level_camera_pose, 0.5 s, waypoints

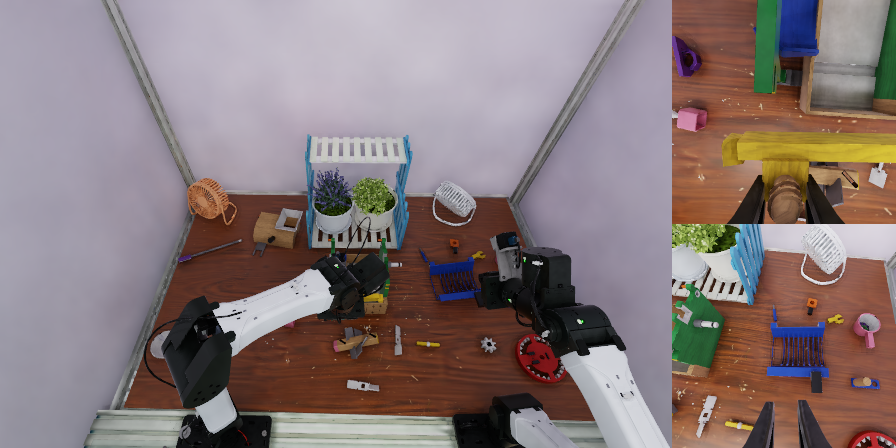R 329 643 375, -10 67 73, 99 0 13, 18. L 5 752 356, -2 95 31, 100 1 6, 27. Camera 882, 0 77 63, 100 0 0
R582661344490567573599500513018 L501688339498595531600501506027

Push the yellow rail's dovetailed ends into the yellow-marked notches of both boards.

L505687341497596527600501506000
